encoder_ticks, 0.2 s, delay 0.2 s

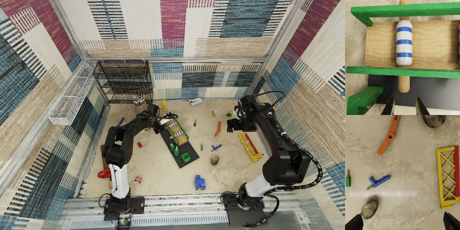R joints -2 91 86 -73 -1 -2, 327 -315 189, 20 0 -98, -1 -100 0, 94. L joints -18 115 82 -30 17 42, 438 113 70, 31 -40 -86, -88 -46 -10, 26. Camera -111 61 889, 62 -2 -78, -3 -100 0
2028,3080,3026,1222,2041,2028,94,1839,3353,2979,1706,2239,2526,26

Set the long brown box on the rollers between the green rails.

2028,3080,3026,1222,2041,2028,94,1850,3332,2968,1692,2243,2530,25
